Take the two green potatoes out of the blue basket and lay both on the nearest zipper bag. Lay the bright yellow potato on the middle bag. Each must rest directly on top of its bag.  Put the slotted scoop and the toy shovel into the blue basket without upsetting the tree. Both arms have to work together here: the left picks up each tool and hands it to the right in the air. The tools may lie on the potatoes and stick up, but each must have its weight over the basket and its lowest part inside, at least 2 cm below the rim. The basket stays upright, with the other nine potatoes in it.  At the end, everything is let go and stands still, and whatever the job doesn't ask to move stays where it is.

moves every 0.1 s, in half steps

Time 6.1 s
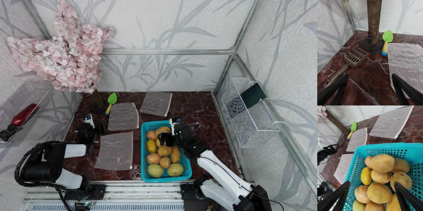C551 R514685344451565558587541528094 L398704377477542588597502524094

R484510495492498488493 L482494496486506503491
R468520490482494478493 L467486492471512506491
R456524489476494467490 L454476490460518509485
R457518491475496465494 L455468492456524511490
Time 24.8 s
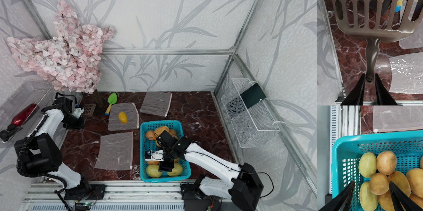C551 R505698309460591494497505600072 L384696363500598521600501498020

R491500482500488509500
R494500483500488509500
R491492487500490509500
R489488488500490509500
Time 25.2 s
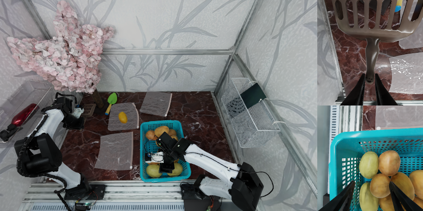C551 R505701308460592493494505600072 L384696363500598521600501498020

R490486489500492509500
R490486489500492509500
R490486489500494509500
R492486488500494509500
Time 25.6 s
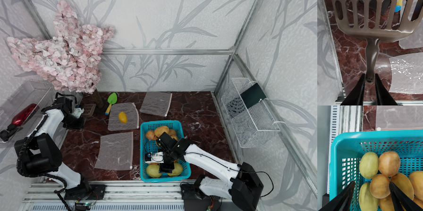C551 R505700308460591493493504600072 L384696363500598521600501498020

R493486490500494509500
R493486490500494509500
R493486490500494509500
R493486490500496509500
R493486490499496507500
R493484490499496507500
R493484490499496507500
R480512488497494508500
R469538482496494509500
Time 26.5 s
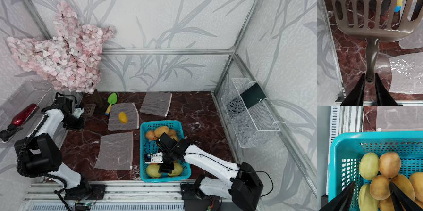C551 R504702307460591493491504600072 L384696363500598521600501498019

R461556482494496510500
R460558487494498510500
R454552494498500514500
R463550494497500511500
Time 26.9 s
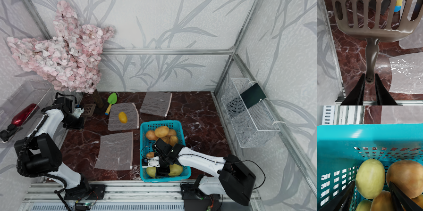C551 R499713306458590491489504599072 L384696363500598521600501498019

R475550490495502507500
R488534490493502504500
R501522488493504499500
R505508488495504498500
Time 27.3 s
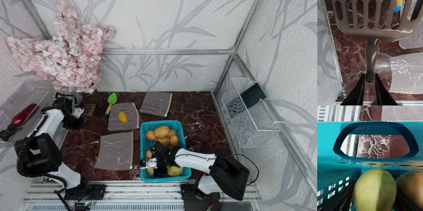C551 R496717306455589491488504599072 L384696363500598521600501498019

R508506489494502496500
R510506488494502496495
R510506488494502496495
R509506486494502496490
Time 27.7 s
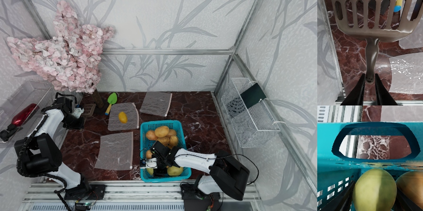C551 R496718306454589492489504599070 L384696363500598521600501498019

R510506488494502496490
R510506488494502496490
R510506488494502496490
R510506488494502496495
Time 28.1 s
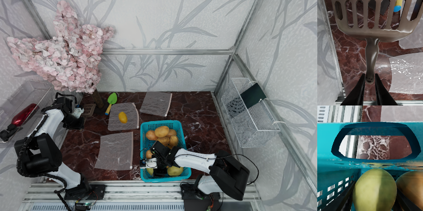C551 R496718306454589492489504599068 L384696363500598521600501498019

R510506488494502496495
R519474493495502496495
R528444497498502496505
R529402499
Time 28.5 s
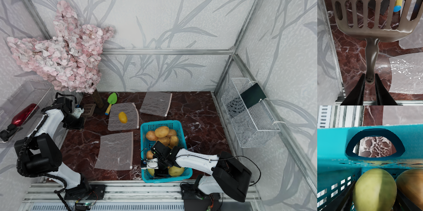C551 R498717305456589490489506599068 L384696363500598521600501498019

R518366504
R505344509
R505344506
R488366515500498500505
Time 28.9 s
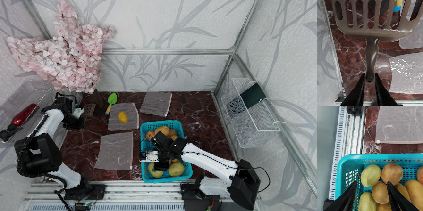C551 R497693308454589493491503600062 L384696363500598521600501498019

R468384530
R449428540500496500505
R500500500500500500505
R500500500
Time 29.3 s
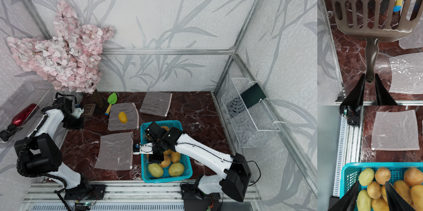C551 R493686311457590491492506599054 L384696363500598521600501498019

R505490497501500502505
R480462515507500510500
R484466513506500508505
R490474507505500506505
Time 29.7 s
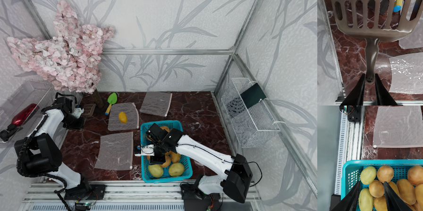C551 R493687311457590491492506599048 L384696363500598521600501498019

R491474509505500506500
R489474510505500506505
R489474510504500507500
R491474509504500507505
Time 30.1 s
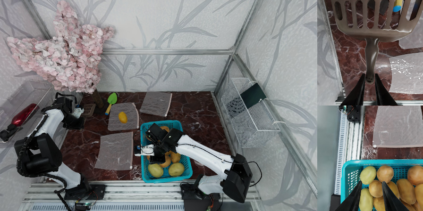C551 R493687311458590491492506599042 L384696363500598521600501498019

R491472509505500509505
R490472507505498509500
R489472505505498509505
R489472505505498509500
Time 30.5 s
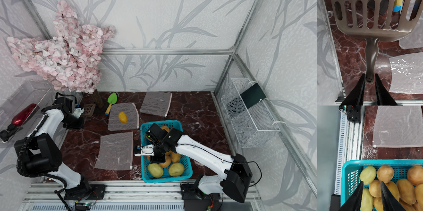C551 R493687311458590491492506599036 L384696363500598521600501498019

R489472505505498509505
R489472505505498509505
R489472505505498509500
R491474505504498507505
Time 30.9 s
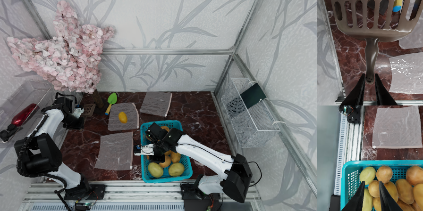C551 R492685311456590492492505600029 L384696363500598521600501498019

R495480503503500505500
R497488499502500504505
R499492498501500502505
R499494498
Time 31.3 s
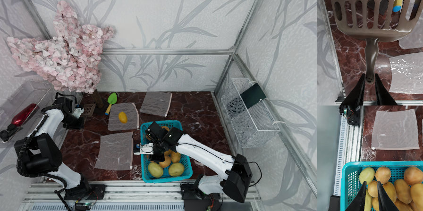C551 R492684312456589493492504600022 L384696363500598521600501498019

R500494500501500502505
R500492500
R500494500501500502505
R499492498501498502505
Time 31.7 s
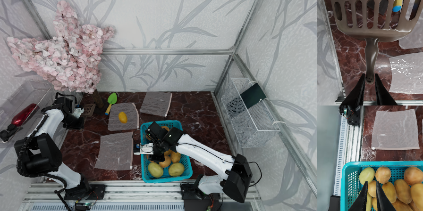C551 R492684312456589493492504600015 L384696363500598521600501498019

R499492498
R500494500501500502505
R500494500
R499494498501500502505
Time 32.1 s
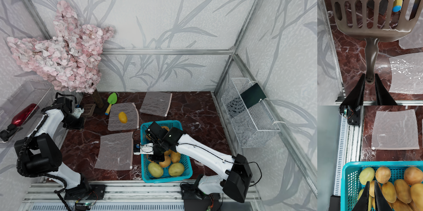C551 R492684312456589493492504600009 L384696363500598521600501498019

R499494498501498502505
R499494498
R500494500501500502505
R500494500
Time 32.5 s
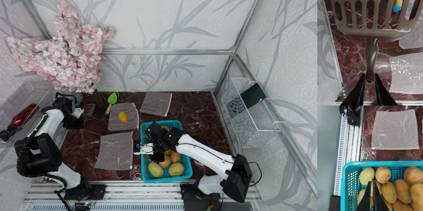C551 R492684312456589493492504600002 L384696363500598521600501498019

R500494500501500502505
R499494498501500502505
R499494498
R499494498
R514516493501500502540
